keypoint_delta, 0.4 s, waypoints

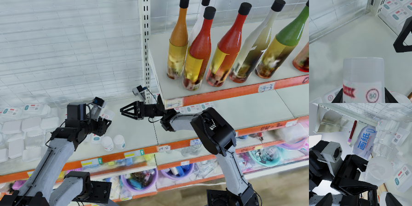R -122 713 426, -99 -5 -10, -8 94 34, 72. L -207 751 400, 35 71 61, 90 -9 -42, 47. Camera 885, 2 83 55, 100 -2 0

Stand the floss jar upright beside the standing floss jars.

R490514502500495503501504504 L502490495477493517560485484
